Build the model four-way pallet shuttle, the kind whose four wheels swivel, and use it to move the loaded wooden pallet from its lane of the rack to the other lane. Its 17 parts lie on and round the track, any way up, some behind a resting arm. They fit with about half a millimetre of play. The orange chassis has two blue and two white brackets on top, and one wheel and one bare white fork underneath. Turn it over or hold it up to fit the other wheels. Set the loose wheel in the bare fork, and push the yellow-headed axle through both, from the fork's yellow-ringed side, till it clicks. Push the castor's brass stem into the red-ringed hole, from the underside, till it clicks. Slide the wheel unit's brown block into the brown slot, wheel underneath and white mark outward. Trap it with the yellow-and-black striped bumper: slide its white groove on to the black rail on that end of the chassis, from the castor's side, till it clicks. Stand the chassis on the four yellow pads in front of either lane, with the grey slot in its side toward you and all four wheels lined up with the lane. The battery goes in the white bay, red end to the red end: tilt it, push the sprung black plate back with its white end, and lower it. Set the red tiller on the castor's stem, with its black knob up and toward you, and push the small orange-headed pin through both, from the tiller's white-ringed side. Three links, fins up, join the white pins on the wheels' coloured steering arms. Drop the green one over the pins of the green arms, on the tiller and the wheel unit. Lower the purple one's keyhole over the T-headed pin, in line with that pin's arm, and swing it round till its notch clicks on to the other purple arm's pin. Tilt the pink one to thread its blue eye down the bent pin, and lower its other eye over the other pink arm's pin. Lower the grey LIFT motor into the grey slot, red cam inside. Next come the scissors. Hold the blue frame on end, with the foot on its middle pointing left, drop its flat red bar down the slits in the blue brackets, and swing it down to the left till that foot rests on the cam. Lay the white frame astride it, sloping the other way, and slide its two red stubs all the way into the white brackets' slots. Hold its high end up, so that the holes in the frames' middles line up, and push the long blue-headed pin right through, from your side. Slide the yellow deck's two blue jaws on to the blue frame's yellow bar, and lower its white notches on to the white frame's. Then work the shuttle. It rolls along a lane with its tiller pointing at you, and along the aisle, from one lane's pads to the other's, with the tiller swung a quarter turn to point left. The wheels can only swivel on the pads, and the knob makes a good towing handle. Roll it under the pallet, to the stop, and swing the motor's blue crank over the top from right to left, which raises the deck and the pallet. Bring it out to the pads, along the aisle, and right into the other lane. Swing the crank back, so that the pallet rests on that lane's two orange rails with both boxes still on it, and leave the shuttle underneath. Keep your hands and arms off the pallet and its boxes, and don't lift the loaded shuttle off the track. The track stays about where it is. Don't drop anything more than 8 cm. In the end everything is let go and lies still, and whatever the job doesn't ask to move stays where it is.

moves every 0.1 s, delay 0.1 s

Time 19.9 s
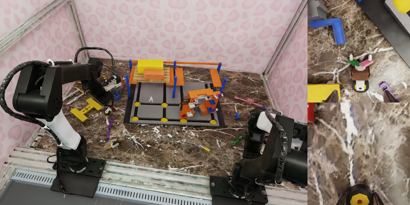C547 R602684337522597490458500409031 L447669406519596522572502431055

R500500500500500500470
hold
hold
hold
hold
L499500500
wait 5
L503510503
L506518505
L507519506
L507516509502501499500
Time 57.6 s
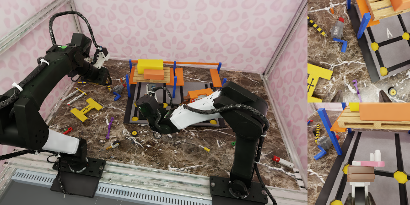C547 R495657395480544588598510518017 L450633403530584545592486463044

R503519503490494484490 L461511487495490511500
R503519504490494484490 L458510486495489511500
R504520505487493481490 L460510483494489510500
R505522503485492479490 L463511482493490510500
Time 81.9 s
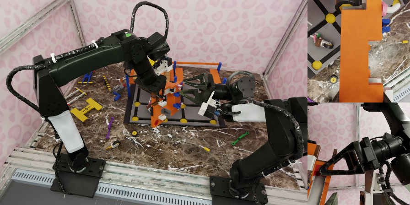C547 R525612372401490504510401497052 L506627378533594511574481436043

R494537508489503498500
R494536504490503498500
R493537501491503497500
R492548498488502496500
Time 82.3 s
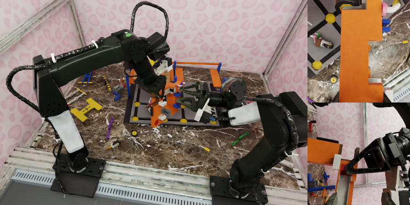C547 R523623373400492506508400505052 L506627378533594511574481436043

R494538499490502497500
R494537498490503496500
R494536496491503496500
R493539494490503496500
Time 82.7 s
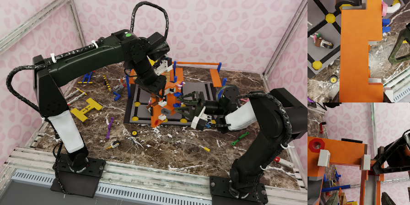C547 R522634372400496508505401512052 L506627378533594511574481436043

R495534495491502496500
R495528498492504496500
R494522499493505497500
R493523499492505497500
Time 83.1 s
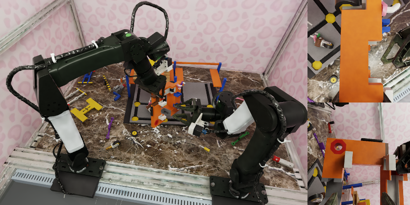C547 R521643371401499511503402518052 L506627378533594511574481436043

R494522499492505497500
R496516500495504497500
R497513499496504497500
R497515498495504497500
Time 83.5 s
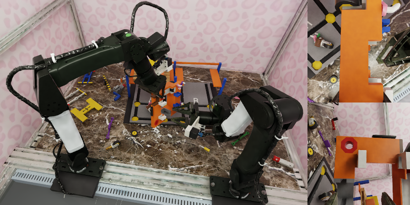C547 R519647371401502515501402522052 L506627378533594511574481436043

R496517497494503497500
R496517497493503497500
R497514498494502498500
R498511497495502498500
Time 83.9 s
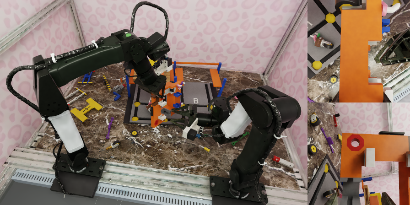C547 R519650371402504518500403524052 L506627378533594511574481436043

R498508497496501499500
R498506496497500499500
R497506496497499499500
R498505495497499499500
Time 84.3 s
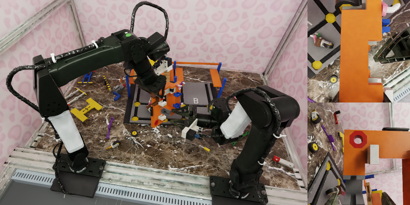C547 R519651372402505521500403525052 L506627378533594511574481436043

R498505496497499499500
R499504497
R499503499
hold
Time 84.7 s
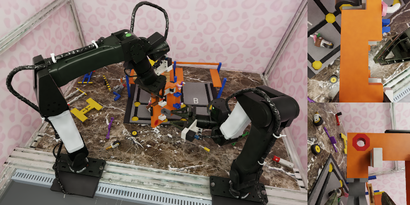C547 R518652371402506520499404527052 L506627378533594511574481436043

hold
hold
hold
hold
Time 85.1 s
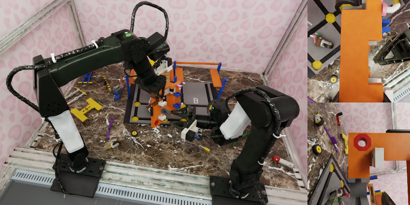C547 R518653371402507520499404528052 L506627378533594511574481436043

R495500500
R490501501
R486501502
R486498506501502500500
R485494509502503501500
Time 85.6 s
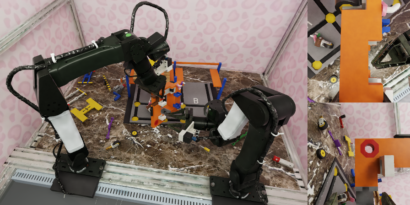C547 R515655369402509518497405530052 L506627378533594511574481436043

R485492511503503502500
R486493511502502502500
R487493511502502502500
R490491510502502502500
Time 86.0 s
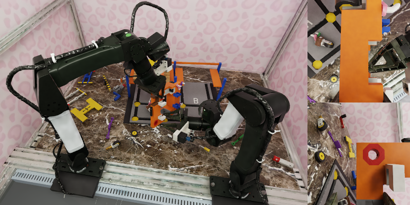C547 R510656370402509518496405530052 L506628378533594511574482436043

R491491509502502502500
R491492509502502502500
R491493508502502502500
R492494508502501502500
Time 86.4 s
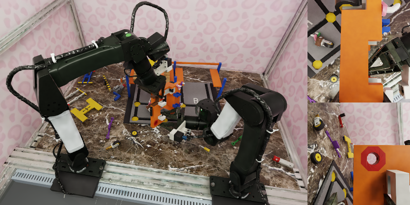C547 R508655371402509519497405530052 L506628378533594511574482436043

R492493508502501503500
R494491508502501503500
R496490506502501503500
R498490505502501503500
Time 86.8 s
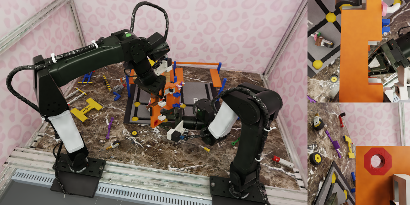C547 R506656371402510519496405530052 L506628378533594511574482436043

R498490505502501503500
R498490505503501503500
R498490505503501503500
R498490504503500502500
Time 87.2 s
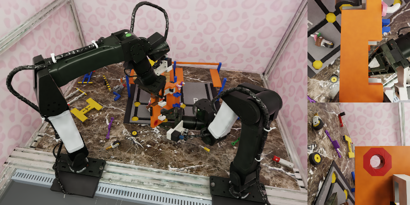C547 R506656372402509520497405531052 L506627378533594511574482436043

R499492503503500502500
R499495502
R500497500
hold
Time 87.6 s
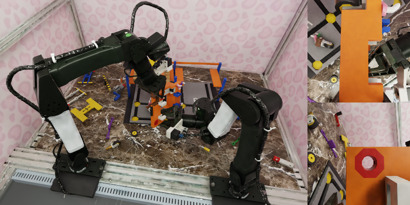C547 R505654373402507520499404529052 L506627378533594511574481436043

hold
hold
hold
R500500500499500500460
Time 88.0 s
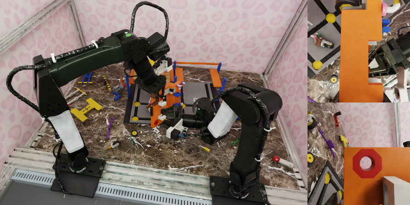C547 R505654373402507520499404528052 L506627378533594511574481436043

R500500500499500500460
R500500500500500500465
R500501500500500500470
R500501500499500500470
